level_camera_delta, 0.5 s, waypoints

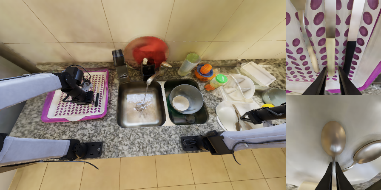R 634 543 100, -2 100 0, -96 -2 -29, 9. L -310 535 192, 1 100 -1, 100 -1 9, 29. Camera 562, 3 91 42, 100 -3 0

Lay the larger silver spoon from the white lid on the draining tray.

R483431486501493503491 L508461495499500496501
